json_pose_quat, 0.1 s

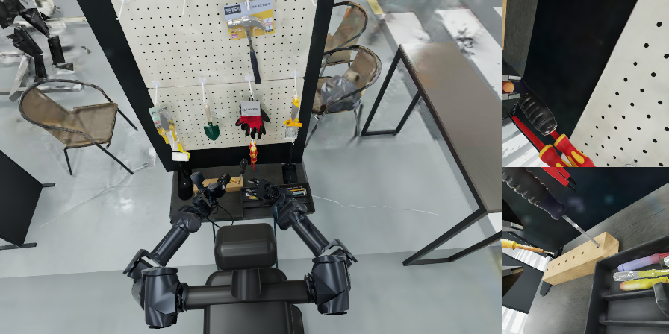R 545 -33 202, 54 65 -53, -83 30 -48, 36. L 584 79 232, 83 -48 -29, -26 -78 56, 12. Camera -159 -25 1448, 55 -1 -84, -6 -100 -3
{"right": {"position": [0.545, -0.033, 0.202], "rotation": [0.481, -0.589, 0.646, 0.068], "gripper": 0.036}, "left": {"position": [0.584, 0.079, 0.232], "rotation": [0.326, 0.801, 0.040, 0.500], "gripper": 0.012}}

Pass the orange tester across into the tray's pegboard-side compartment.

{"right": {"position": [0.541, -0.024, 0.206], "rotation": [0.496, -0.578, 0.643, 0.080]}, "left": {"position": [0.569, 0.080, 0.234], "rotation": [0.391, 0.775, 0.084, 0.489], "gripper": 0.000}}
